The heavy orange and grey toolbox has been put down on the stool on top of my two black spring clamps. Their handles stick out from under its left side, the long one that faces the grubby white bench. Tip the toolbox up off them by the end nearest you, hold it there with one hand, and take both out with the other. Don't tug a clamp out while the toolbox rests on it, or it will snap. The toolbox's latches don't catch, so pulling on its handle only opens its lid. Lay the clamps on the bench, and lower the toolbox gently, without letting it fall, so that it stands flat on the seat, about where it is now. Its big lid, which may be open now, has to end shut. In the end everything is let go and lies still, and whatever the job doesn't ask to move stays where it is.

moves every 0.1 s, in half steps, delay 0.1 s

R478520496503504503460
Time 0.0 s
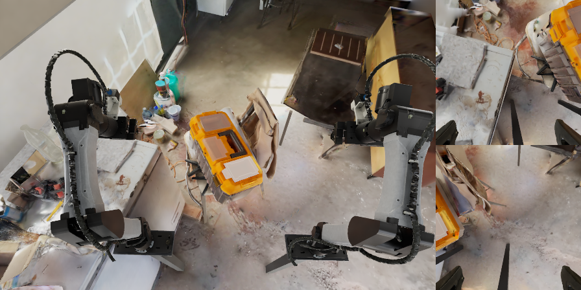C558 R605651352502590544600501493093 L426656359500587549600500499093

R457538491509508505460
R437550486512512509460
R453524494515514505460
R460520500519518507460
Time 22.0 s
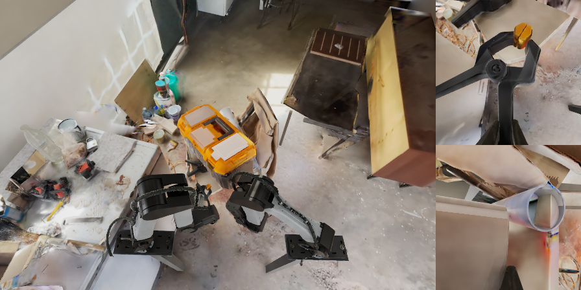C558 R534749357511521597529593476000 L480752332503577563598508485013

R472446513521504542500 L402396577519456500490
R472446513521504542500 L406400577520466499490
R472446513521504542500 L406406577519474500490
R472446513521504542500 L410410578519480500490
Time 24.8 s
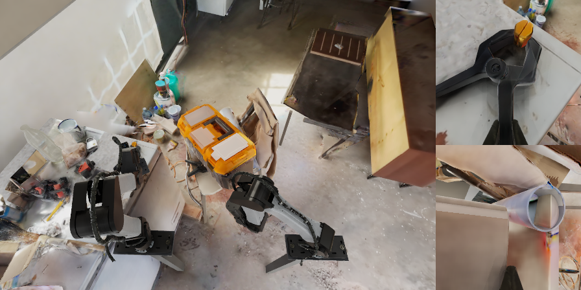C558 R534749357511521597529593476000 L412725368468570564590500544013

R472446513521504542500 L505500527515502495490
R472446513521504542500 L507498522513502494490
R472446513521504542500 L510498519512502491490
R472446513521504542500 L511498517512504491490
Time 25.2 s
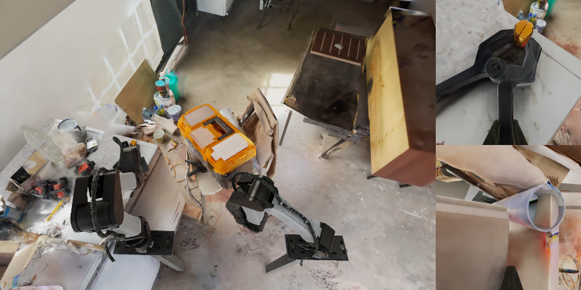C558 R534749357511521597529593476000 L411726370467568566590500544013

R472446513521504542500 L512498515510504491490
R472446513521504542500 L512498515510504491490
R472446513521504542500 L512498515509504493490
R472446513521504542500 L512498513509504493490
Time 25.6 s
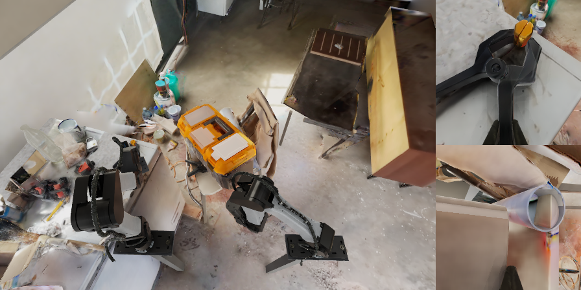C558 R534749357511521597529593476000 L411725370467567566589500545013

R472446513521504542500 L514498509506504494490
R472446513521504542500 L512500507505504493490
R472446513521504542500 L512500507505504493490
R472446513521504542500 L511500504502504494490
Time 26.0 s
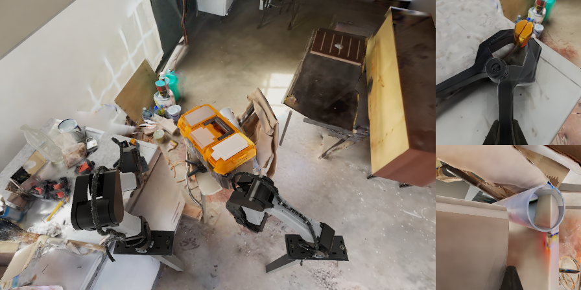C558 R534749357511521597529593476000 L411725371468566568589497545013

R472446513521504542500 L510502502
R472446513521504542500 L507504498
R472446513521504542500 L507504498
R472446513521504542500 L505504498
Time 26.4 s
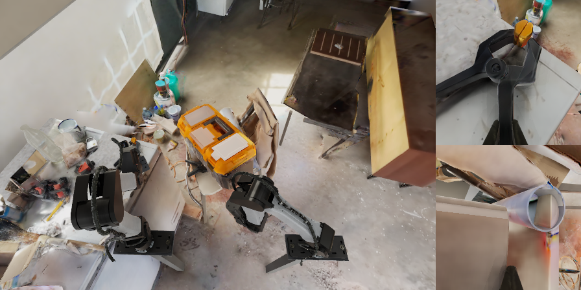C558 R534749357511521597529593476000 L412725372469565569590496544013

R472446513521504542500 L505504498
R472446513521504542500 L503504497
R472446513521504542500 L503504497498500499524
R472446513521504542500 L501504496498500499524
R472446513521504542500 L496500499499500502519
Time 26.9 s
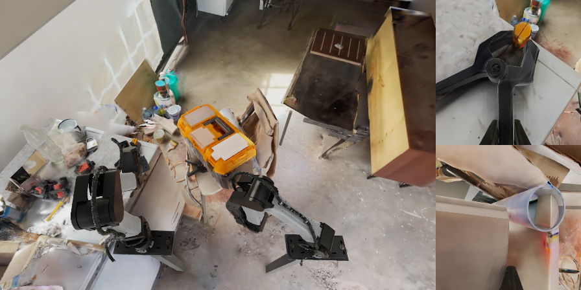C558 R534749357511521597529593476000 L414726371473567569590493542026

R472446513521504542500 L482484508505496510500
R472446513521504542500 L478476513508494513500
R472446513521504542500 L478476513508494513500
R472446513519504541500 L487450506510500512500
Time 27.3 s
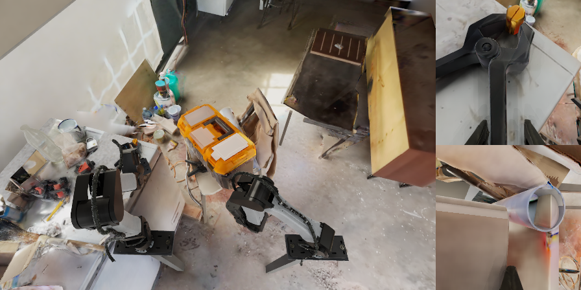C558 R534749357511521597529593476000 L415728370476570568591491541036

R472446513521504542500 L499422497510506512500
R472446513520504539500 L530422500512522509500
R473448511520504539500 L557446501508536507500
R473448511520502539500 L579496510501546504500
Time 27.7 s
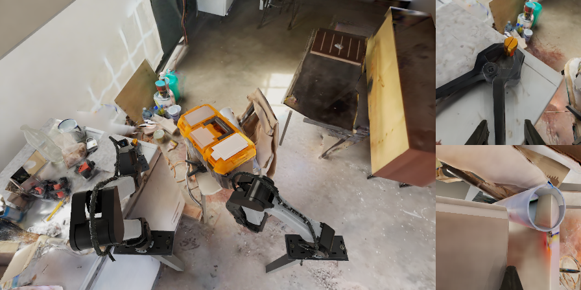C558 R534749357511521597529593476000 L416717371475562574593493537036

R473448511520504539500 L589526513497552501500
R473448511520504539500 L567526509498540499500
R473448511520504539500 L565530513502538501500
R473448511520502539500 L570526523508542501500
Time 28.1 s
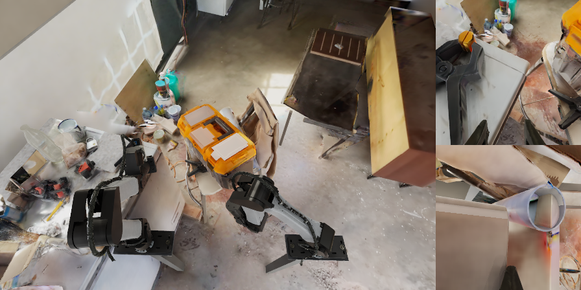C558 R534749357511521597529593476000 L427720372491564576598494517036

R473448511520502539500 L562522522508536501500
R473448511520504539500 L562524522511538500500
R473446511520504539500 L567522526515542499500
R473448511520504539500 L559518524513536498500
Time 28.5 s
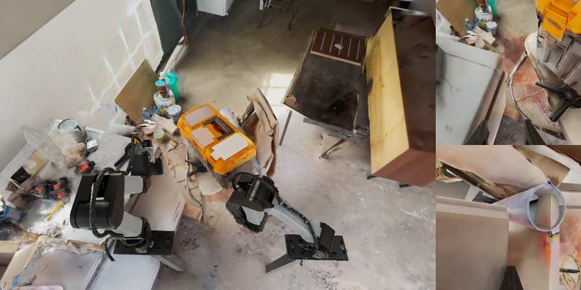C558 R534749357511521597529593476000 L436726374504564577600495500036

R473448511520504539500 L565524519513540498500
R473448511520502539500 L569522521518544498500
R473448511520504539500 L560520517516538497500
R473448511520504539500 L563526514516540497500
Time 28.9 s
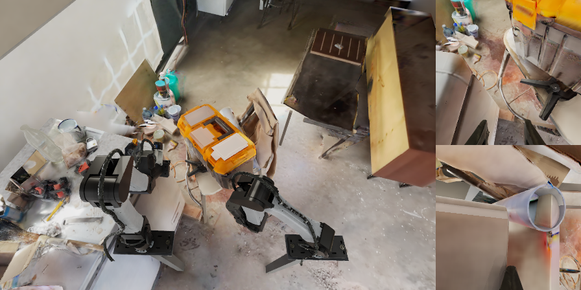C558 R534749357511521597528593476000 L445734376518563575598494482036

R473448511520504539500 L568522518521544495500
R473448511520502539500 L558518515518538496500
R473448511520504539500 L560522517521542495500
R473448511520504539500 L563516525527544495500
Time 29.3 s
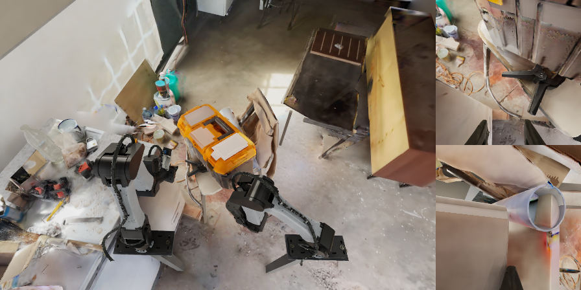C558 R534749357511521597528593476000 L453743374531562572594493465036

R473448511520504539500 L553514524523538496500
R473448511520504539500 L553516513521538495500
R473448511520504539500 L550508514523536496500
R473448511520502539500 L549518511521534495500
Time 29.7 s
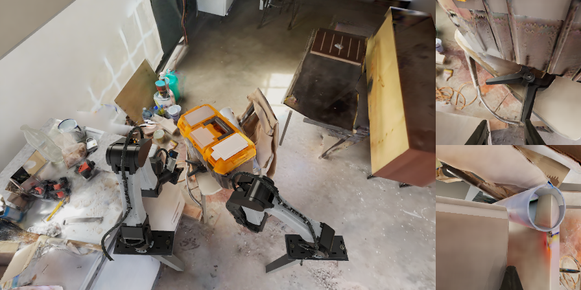C558 R534749357511521597528593476000 L459748376544557569587494450036

R473448511520502539500 L544516503517530495500
R473448511520504539500 L538510501515528495500
R473448511520504539500 L533504503515524495500
R473448511520502539500 L530504500512522496500
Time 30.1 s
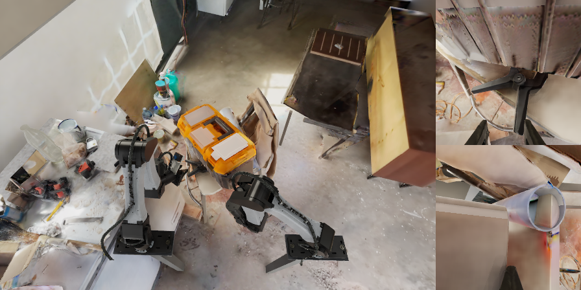C558 R534749357511521597528593476000 L464753377552553567580496440036

R473448511520504539500 L527508497508518496500
R473448511520504539500 L525508494508518496500
R473448511520502539500 L525510496506518496500
R473448511520502539500 L524512494506516496500
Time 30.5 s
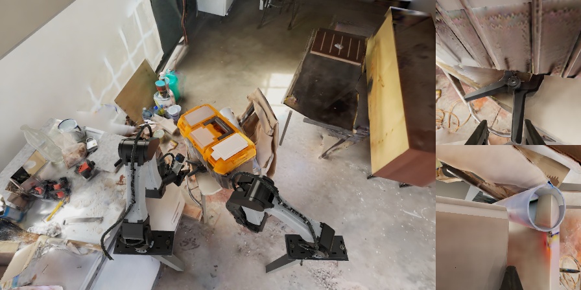C558 R534749357511521597528593476000 L466755377557551565576498435036

R473448511520502539500 L521506495505514498500
R473448511520504539500 L517502493503512497500
R473448511520504539500 L515498493503510497500
R473448511520504539500 L513498494503508497500
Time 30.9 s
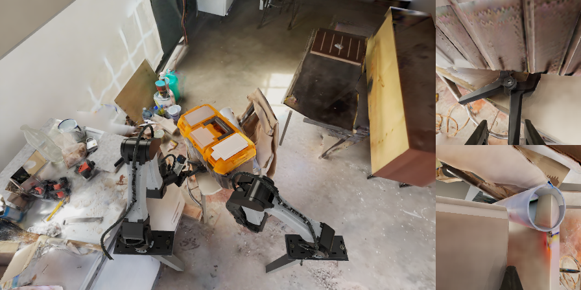C558 R534749357511521597528593476000 L467756377559550564574498433036

R473448511520504539500 L513498494501508496500
R473448511520504539500 L511500493501508496500
R473448511520502539500 L508500495501506498500
R473448511520502539500 L506502496
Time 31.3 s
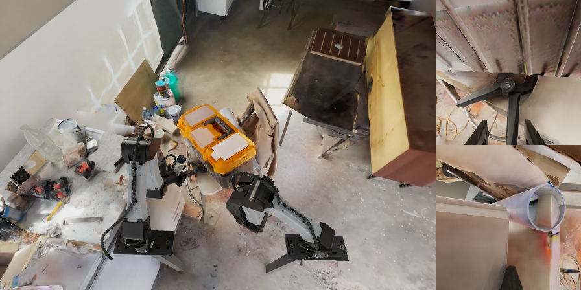C558 R534749357511521597528593476000 L468756377561549563573498431036

R473448511520504539500 L503500497
R473446511520504539500
R473448511520504539500
R473448511520502539500
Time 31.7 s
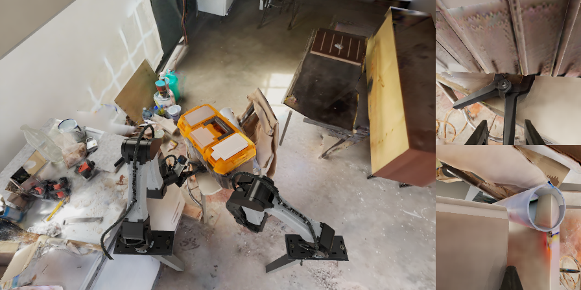C558 R534749357511521597528593476000 L469755377562548562571498430036

R473448511520504539500 L505522504501502498500
R473448511520504539500 L511542506
R473448511520504539500 L509538505
R473448511520504539500 L510532508501502498500
R473448511520504539500 L508520513
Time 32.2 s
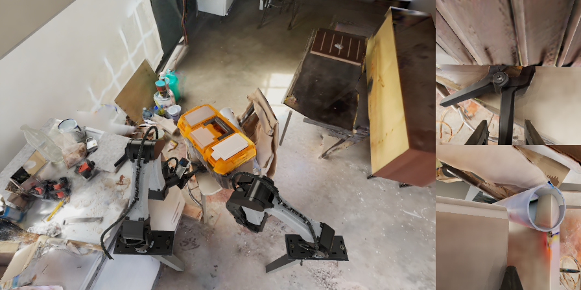C558 R534749357511521597528593476000 L470762376563549560570497429036

R473448511520504539500 L507522515
R473448511520502539500 L506524506
R473448511520502539500 L504520506
R473448511520504539500 L504518508
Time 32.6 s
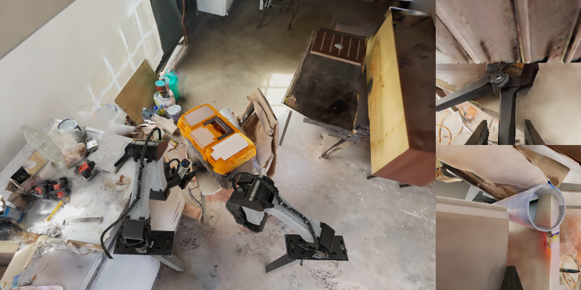C558 R534749357511521597528593476000 L472766378564548560569498428036

R473448511520504539500 L501514509
R473448511520504539500 L502514507
R473448511520502539500 L502514507
R473448511520502539500 L502516507
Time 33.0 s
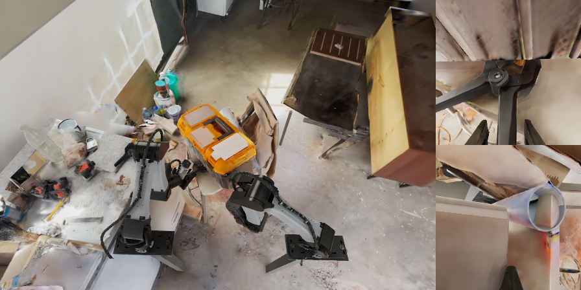C558 R534749357511521597528593476000 L473769379564547560569498428036

R473448511520504539500 L500512506
R473448511520502539500 L496506505
R473448511520504539500 L494502504498496499464
R473448511520504539500 L494502504498496499464
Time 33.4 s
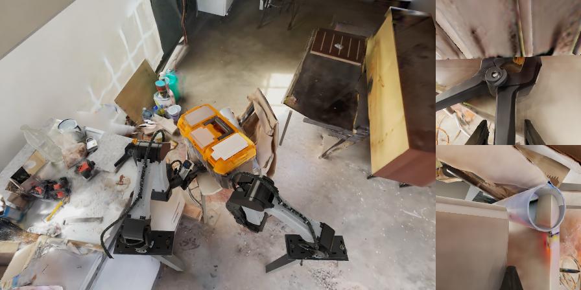C558 R534749357511521597528593476000 L473770379565547560569498427026

R473448511520502539500 L494502504498496499484
R473448511520502539500 L494502504498496499484
R473448511520504539500 L494502504498496499485
R473448511520504539500 L497502503
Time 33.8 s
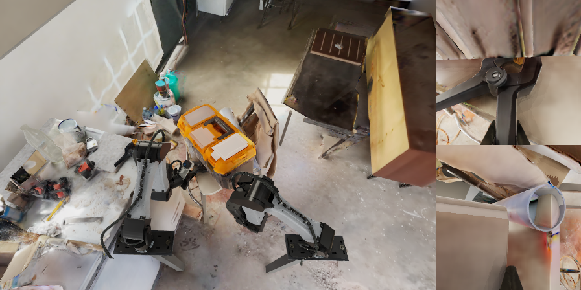C558 R534749357511521597528593476000 L473770379565547560569498427016

R473448511520502539500
R473448511520502539500
R473448511520504539500 L497502501
R473448511520504539500
R473448511520502539500
R473448511520504539500
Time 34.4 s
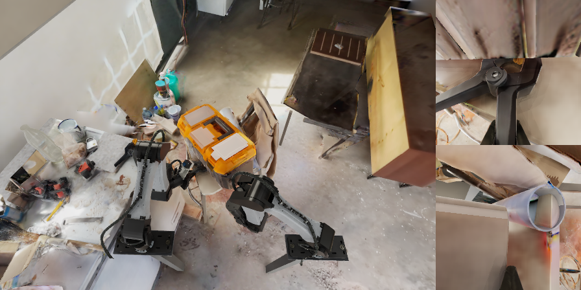C558 R534749357511521597528593476000 L473770379565547560569497428016

R473448511520504539500
R473448511520502539500
R473448511520502539500 L493498485498504506490
R473448511520504539500 L490492469494506511490
R473448511520504539500 L479482446489512517490
R473448511520504539500 L468472429488516521490
R473448511520502539500 L472474449494514517490
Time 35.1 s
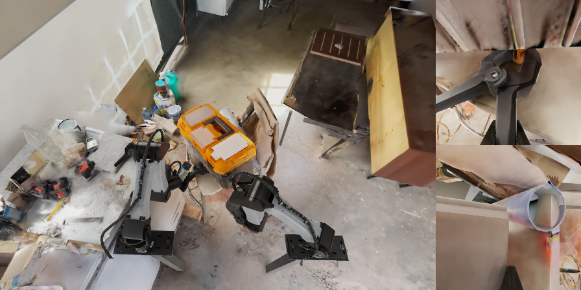C558 R534749357511521597528593476000 L471769374563552557568498427016

R473448511520502539500 L466460441495518515490
R473448511520502539500 L460444428495522515490
R473448511520504539500 L456408422493522512490
R473448511520504539500 L462384429497522508490
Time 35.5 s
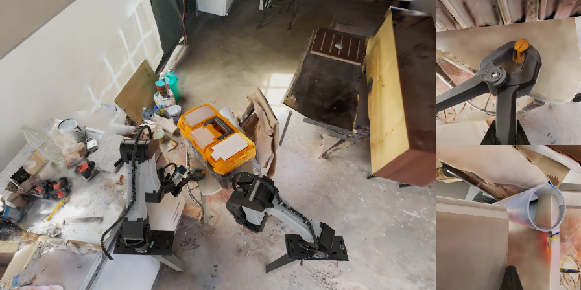C558 R534749357511521597528593476000 L463764364559563551566499425016

R473448511520504539500 L473370452501520498490
R473448511520504539500 L478368462498516493490
R473448511520502539500 L475378453494508487490
R473448511520502539500 L474386437492504482490
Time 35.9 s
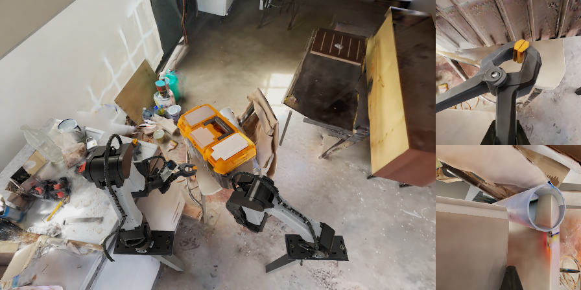C558 R534749357511521597528593476000 L454742362556562554565507424016

R473448511520504539500 L465394428493498478490
R473448511520504539500 L458398421494494476490
R473448511520504539500 L452402421498488476490
R473448511520502539500 L448400426504486476490
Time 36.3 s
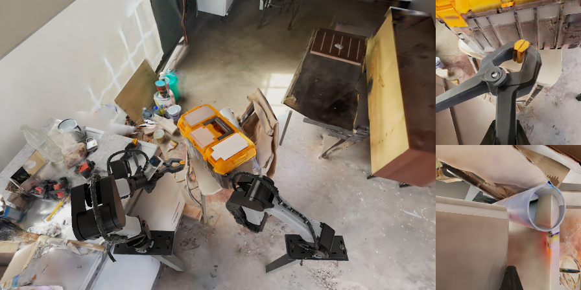C558 R534749357511521597528593476000 L442724356552560561573507432016

R473448511520502539500 L452418434506486479490
R473448511520504539500 L460434441507488479490
R473448511520504539500 L467446445509490480490
R473448511520504539500 L490454462510496484490
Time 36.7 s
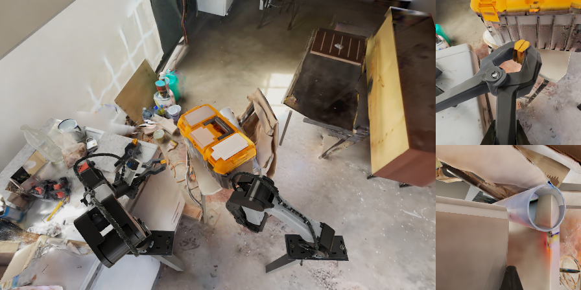C558 R534749357511521597528593476000 L427715347543558570584503445016

R473448511520502539500 L481458470515496488490
R473448511520504539500 L470464472517492489490
R473448511520504539500 L445464469517482489490
R473448511520502539500 L466464483518490492490
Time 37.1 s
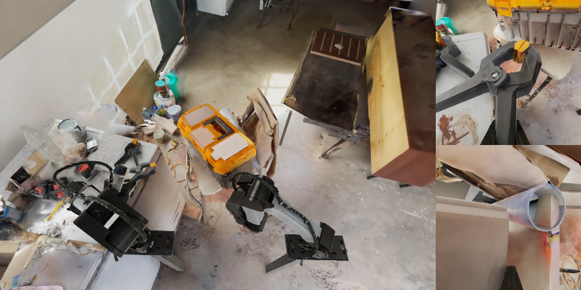C558 R534749357511521597528593476000 L419713341537557574589501455016

R473448511520502539500 L469472487519492494490
R473448511520504539500 L461482486519488494490
R473448511520504539500 L444490480518482492490
R473448511520502539500 L438502488519482494490
